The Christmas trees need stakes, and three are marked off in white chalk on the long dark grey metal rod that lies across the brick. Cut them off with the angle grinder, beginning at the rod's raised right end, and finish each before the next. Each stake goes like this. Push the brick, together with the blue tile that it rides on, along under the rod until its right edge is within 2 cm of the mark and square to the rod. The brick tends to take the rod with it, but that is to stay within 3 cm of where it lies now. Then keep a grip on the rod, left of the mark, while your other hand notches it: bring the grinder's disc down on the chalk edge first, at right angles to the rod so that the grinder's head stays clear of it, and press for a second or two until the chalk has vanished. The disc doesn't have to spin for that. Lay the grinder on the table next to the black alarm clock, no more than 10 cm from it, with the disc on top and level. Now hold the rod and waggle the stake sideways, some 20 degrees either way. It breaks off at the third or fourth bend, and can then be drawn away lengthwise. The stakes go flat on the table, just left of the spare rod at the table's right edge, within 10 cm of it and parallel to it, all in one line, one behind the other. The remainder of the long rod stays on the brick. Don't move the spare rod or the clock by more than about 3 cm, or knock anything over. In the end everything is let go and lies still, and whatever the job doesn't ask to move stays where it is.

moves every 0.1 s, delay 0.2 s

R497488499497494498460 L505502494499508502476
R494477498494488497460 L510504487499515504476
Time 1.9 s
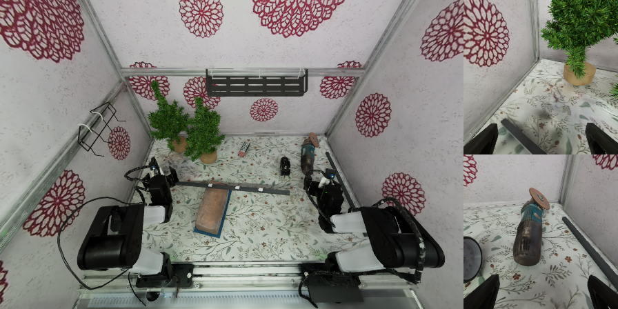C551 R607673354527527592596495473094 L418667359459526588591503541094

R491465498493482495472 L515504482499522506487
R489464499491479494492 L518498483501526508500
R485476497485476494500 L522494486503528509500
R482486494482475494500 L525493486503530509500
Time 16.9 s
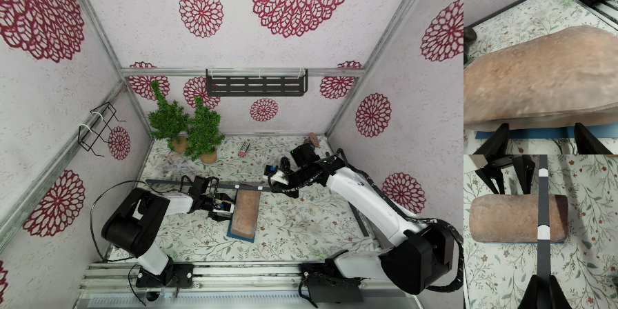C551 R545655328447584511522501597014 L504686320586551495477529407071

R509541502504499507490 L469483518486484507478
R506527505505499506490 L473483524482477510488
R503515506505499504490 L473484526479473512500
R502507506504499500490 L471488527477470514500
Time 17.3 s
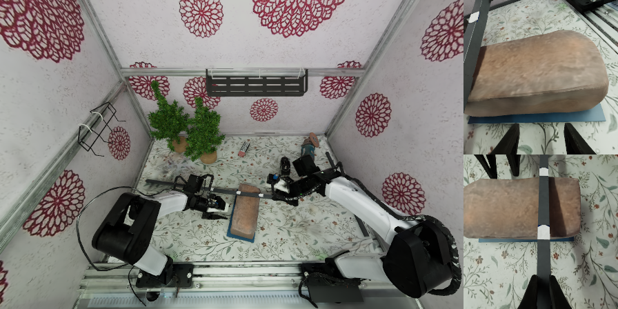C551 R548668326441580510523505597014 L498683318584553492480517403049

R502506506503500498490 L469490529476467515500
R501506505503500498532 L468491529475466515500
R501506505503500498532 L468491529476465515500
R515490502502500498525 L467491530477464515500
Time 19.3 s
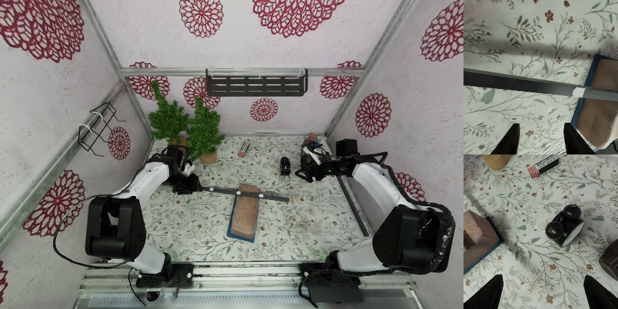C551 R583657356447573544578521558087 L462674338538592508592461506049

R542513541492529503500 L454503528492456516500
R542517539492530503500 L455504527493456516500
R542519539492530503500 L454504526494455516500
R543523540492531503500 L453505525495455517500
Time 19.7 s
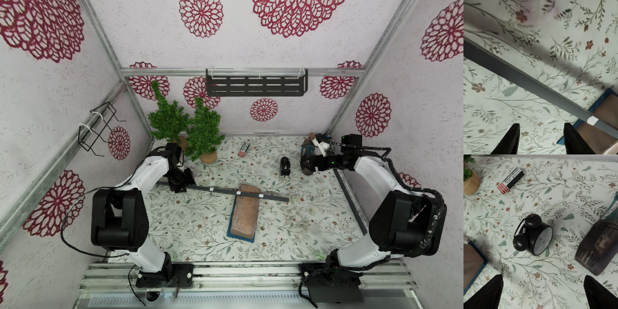C551 R593659367455573552589529536087 L455675342526596507586473543049

R545527542493531502500 L452505525495455517500
R546531543493531502500 L452505525496455518500
R547534544493531502500 L451505525497455518500
R537531538495527501500 L452505522499459518500
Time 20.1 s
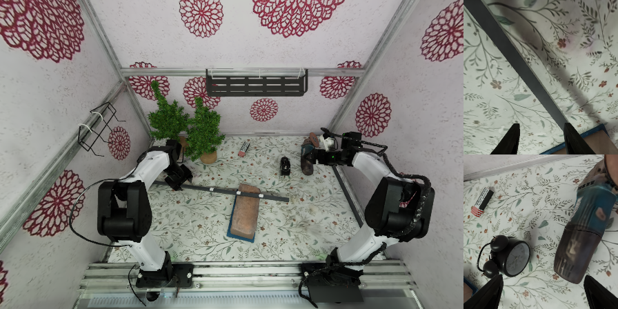C551 R603665378465574557593536510087 L449677346514599504567487573049

R528526530496523500500 L454504521500462517500
R519519521497517499500 L459502517501469516500
R516514518498514498500 L463501516501474514500
R514510514499510497500 L468500513502481512500
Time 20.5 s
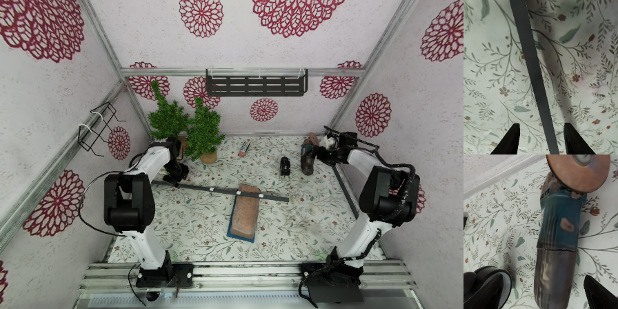C551 R611674387474576559591540487087 L443679350503600502540497591049

R511509510499508497500 L471499512502487510500
R509509508498506496500 L473499510502490509500
R508509507498505496500 L474499511503492509500
R508509506498504496500 L474499511503493509500
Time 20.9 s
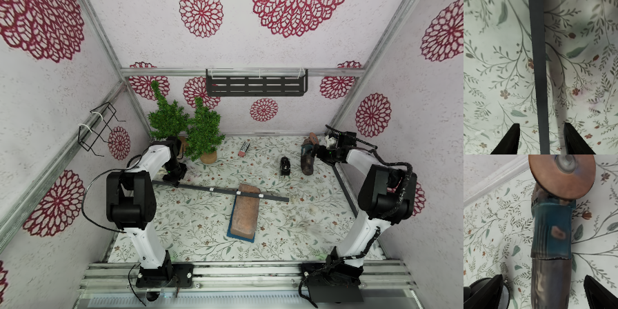C551 R613675389478576561589541481087 L441679351498600501528500596049

R507509505498504496500 L475499511503494509500
R505508504498503497500 L478499510503495508500
R503505502499502498500 L485499508502497506500
R502501502 L492499506502499504500
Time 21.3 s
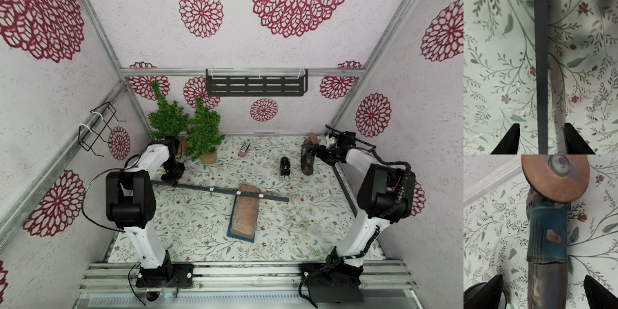C551 R614676390481577561590539479087 L437679352495600501524500597049

L496500504
hold
hold
hold
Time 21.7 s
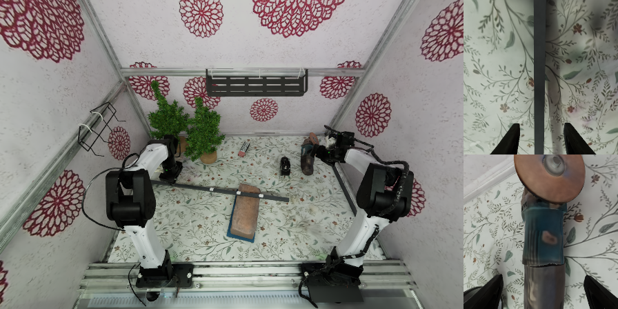C551 R615677391483578561590537477087 L434679354490599503522500597049

hold
L501500498
L501500498
L501501498
L501501498
L501500498
L501500498
R498510508 L501515497
R496520516 L500530496
R495523518 L500534497
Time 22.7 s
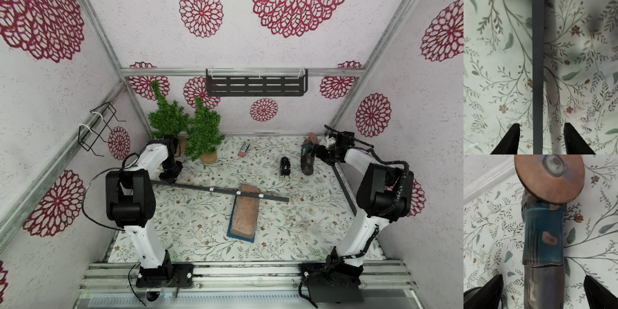C551 R615677391483578561590537477087 L434679354490599503522499597049

R492528520499499500500 L500527503
R493528524 L500521507503501499500
R496518521 L501513507503501499500
R498514515 L501509505
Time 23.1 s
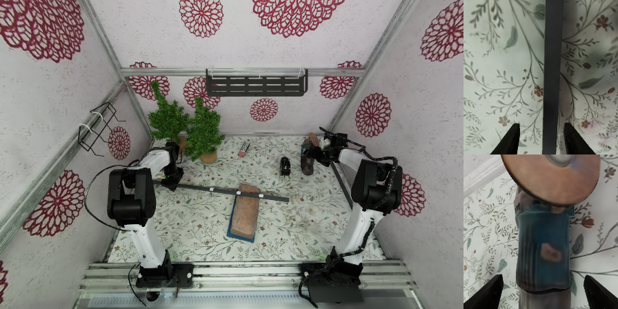C551 R613686396481578559590538478087 L434688351490599501522501598049

R500509509 L501507504
R501505509 L501506502
R501505507 L502506501
R500505504 L502505500
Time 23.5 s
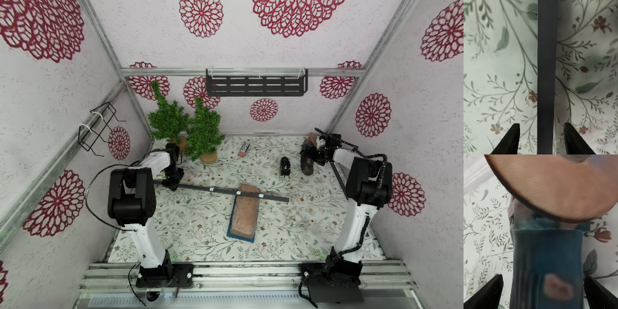C551 R612691401481578560590538478087 L434690352490599503522499598049

R501504502 L502505500
R501503501 L502504500
R501502500 L502504500
R501502500 L502504500
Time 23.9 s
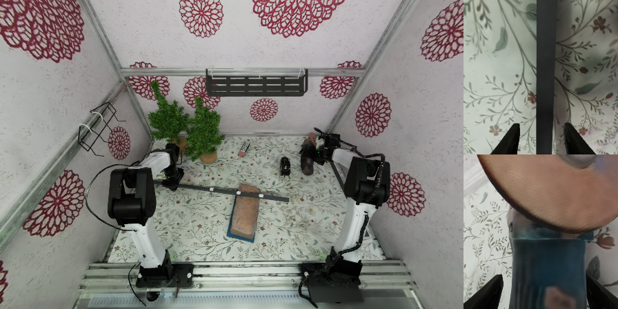C551 R612691402481578560590538479087 L434691353490599504522499598049

R501502500 L501502500
R501502500499500499460 L501501500500500500460
R500502500500500500460 L501500500500500500460
R501502499500500500460 L500500500500500500472
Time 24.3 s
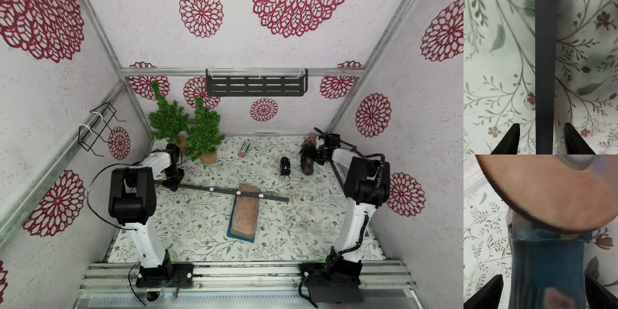C551 R612691402482578560590538478078 L434692353491600503523499597039

R501502499499500500460 L500500499500500500487
R501502499499500500460 L500500499500500500487
R501502499500500500460 L500500499500500500487
R500495501
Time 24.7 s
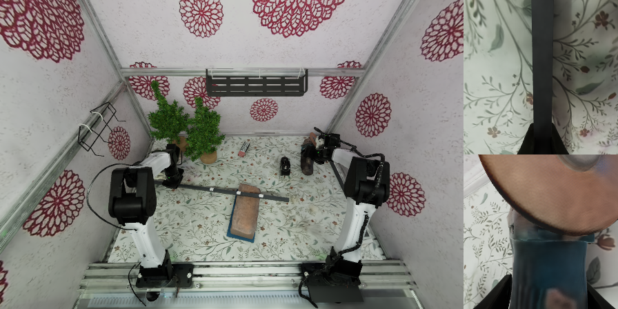C551 R612691403481577560590538479067 L434692353491600503523499597014

R500488502501500500490
R501484502
R501479502
R501472501
R501468501
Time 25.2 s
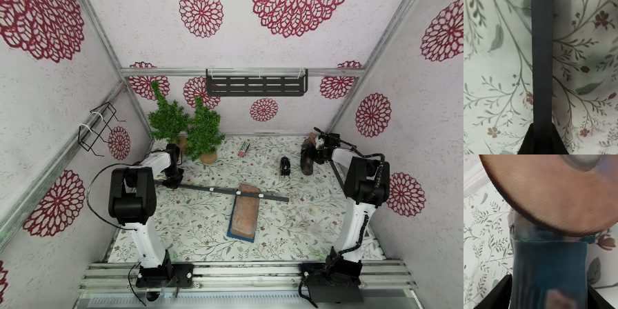C551 R612691403481578560590538478067 L434692353491600503523499597014

R502466501
R502463502503500500490
R501460503504499500490
R501457504505499500490
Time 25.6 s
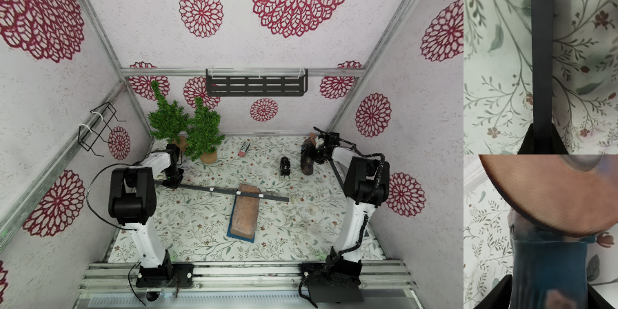C551 R612691402482580558590537477067 L434692353491600503523499597014

R501455505506499500490
R501452506508499500490
R501449507508499500490
R501449508509499500490
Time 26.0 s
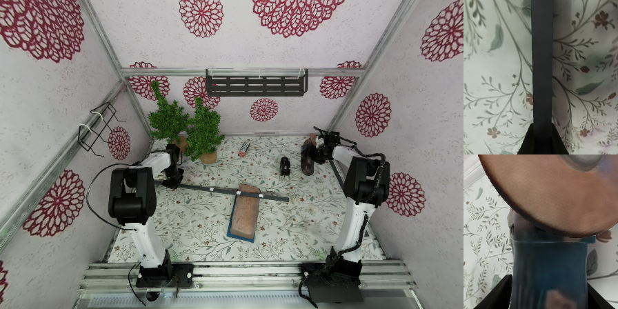C551 R612691401482581555590536475067 L434692353491600504523499597014

R501449508509499500490
R501449509510499500490
R501449510510499500490
R501449510511499500490
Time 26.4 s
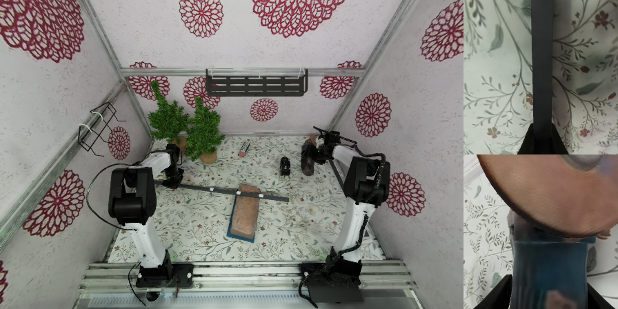C551 R612691400482582554590536475067 L434692353491600504523499597014

R501449510511499500490
R501450511512499499490
R500451512512498499490
R500451513512498499490
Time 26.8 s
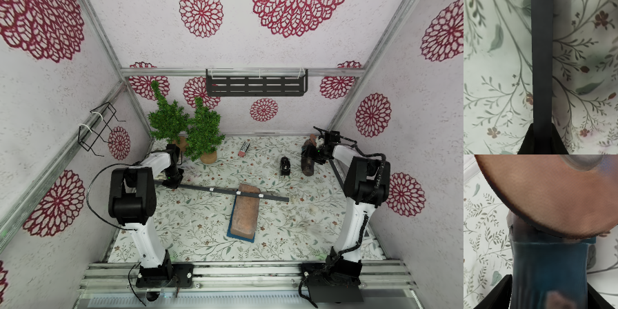C551 R612691400482583553590536474067 L434692353491600504523499597014

R500452515513498499490
R500454519515498499490
R501455523516498498490
R501459525517498498490
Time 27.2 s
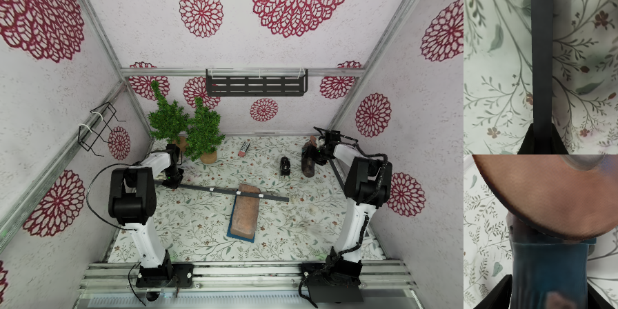C551 R611690396481585548589536472067 L434692353491600504523499597014

R501467524515498498490
R501478521513499498490
R502489517509499499490
R503498512506500499490
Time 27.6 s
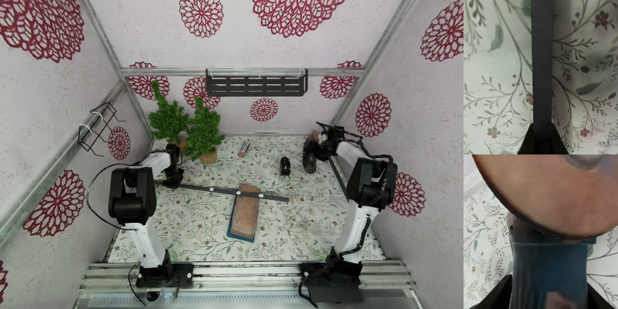C551 R611681399481581555590537476067 L434692353491600504523499597014

R502501508504500499490
R502502507503500499490
R502503505
R502504504
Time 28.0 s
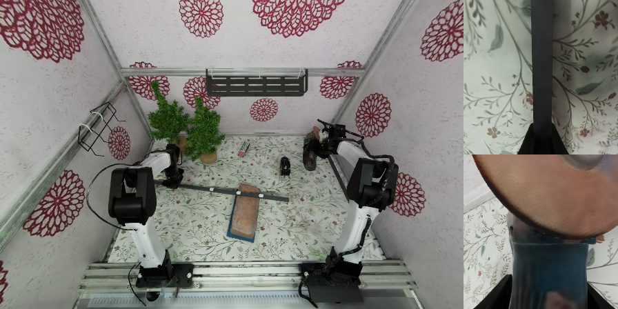C551 R611678402481579559590538478067 L434692353491600504523499597014

R501505503
R501505503
R501505503
R501504503
R501504503
R501504503
R501504503
R501504503
R501504503
R501504503
R501503503
R501480503501500503490
R501456502501500506490
R498436500501499509490
R496420500503500512490
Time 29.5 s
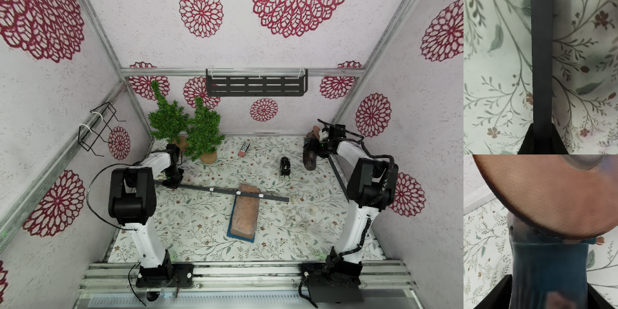C551 R611677402481579559590538478067 L434692353491600504523499597014

R486423493504499513490
R476434481502499515490
R460453463499498516490
R449459448497499517490
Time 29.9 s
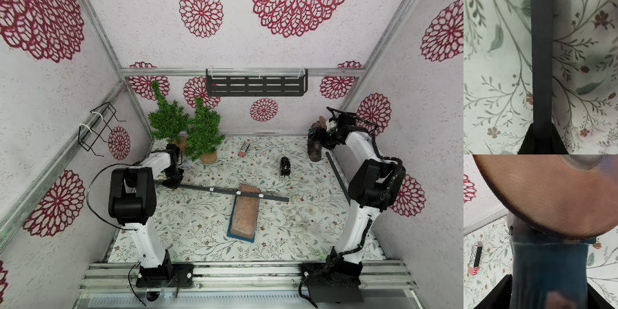C551 R612661404476575562587545479067 L434692353491600504523499597014

R437461441500498517490
R429460444503497517490
R427460450508496517490
R430462456510497517490
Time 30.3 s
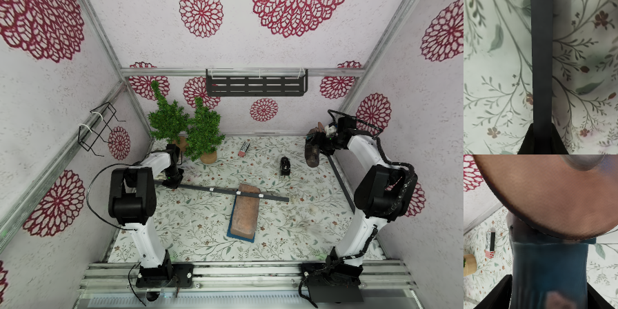C551 R602659389469577556580553472067 L434692353491600504523499597014

R435465458510498517490
R439469459509500517490
R441472459508500517490
R441474459507500517490
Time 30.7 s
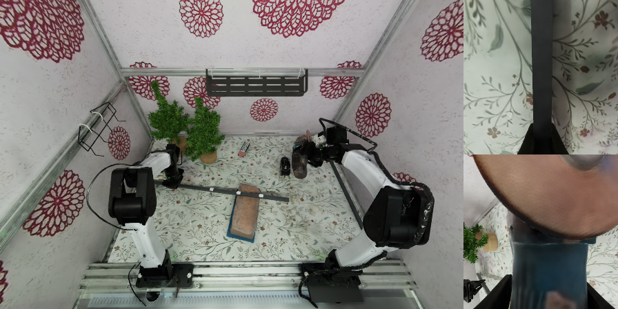C551 R581655373458572555574562475067 L434692353491600504523499597014

R442475460507501514490
R443476461507502512490
R445477463508503509490
R448478465508505507490
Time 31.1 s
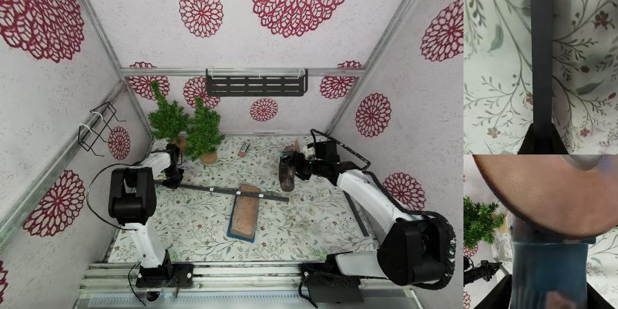C551 R561654356449567554566571476067 L434692353491600504523499597014

R451480468508507505490
R453482470508508505490
R455483472509510504490
R456484474509512505490
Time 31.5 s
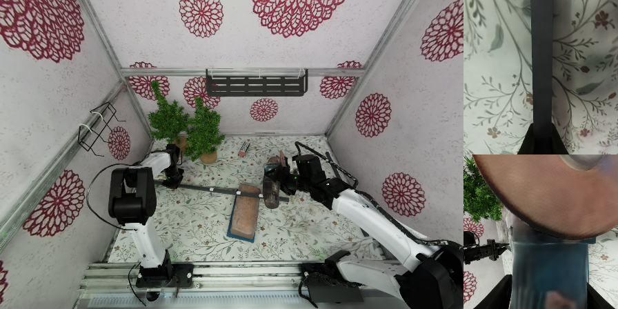C551 R541653338444565551565573479067 L434692353491600503523499597014

R457484475509513505490
R457483477510514506490
R463482484510516506490
R467483492510517506490
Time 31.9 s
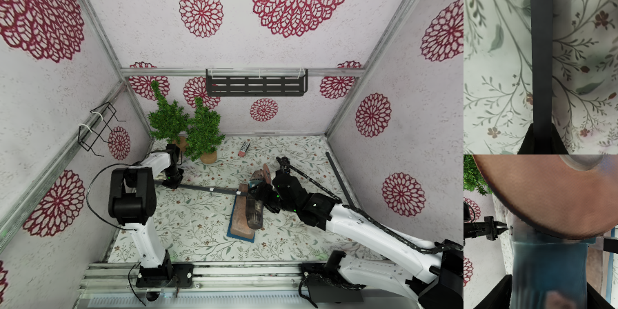C551 R523655321442567546567572481067 L434692353491600503523499597014

R476484505510518505490
R482481514511518505490
R490473524513518506490
R494467530514518507490
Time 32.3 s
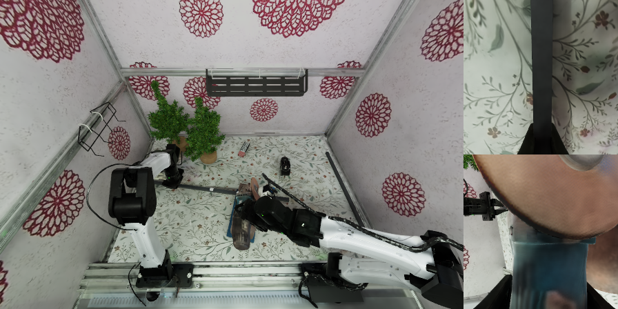C551 R512658307442568543568571481067 L434692353491600503523499597014

R496465532515517507490
R497467531514515506490
R497471528514514506490
R498473527513513505490
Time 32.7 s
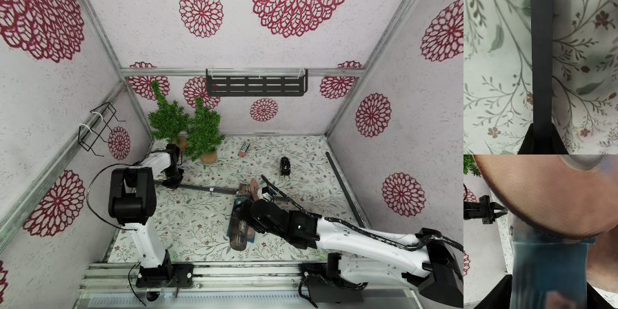C551 R511658307443568547567571478067 L434692353491600503523499597014

R499475525513512505490
R499477522512511504490
R500481519510509504490
R501485516509508503490
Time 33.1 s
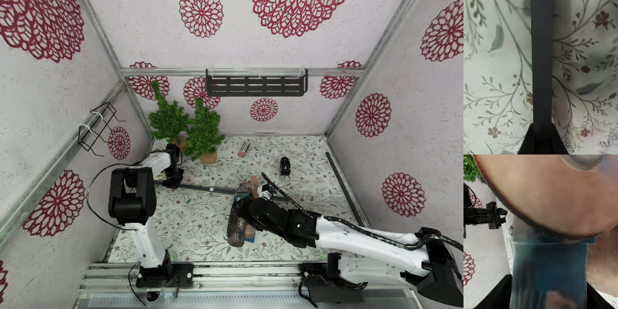C551 R510655310444565551565573478067 L434692353491600503523499597014

R501488513507506503490
R500490511506505503490
R498491509505504504490
R497491507504502504490
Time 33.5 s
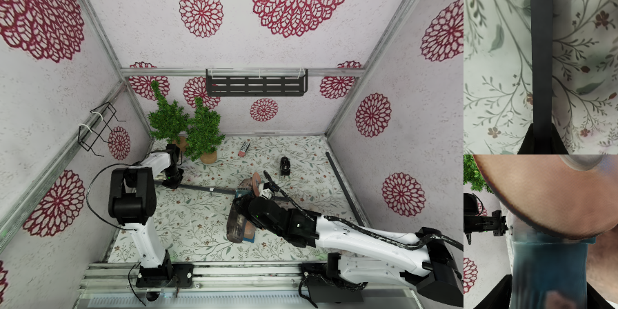C551 R511653312447563557564574478067 L434692353491600503523499597014

R495492505503501504490
R494492503503500505490
R494492503502500505490
R493492503502500505490
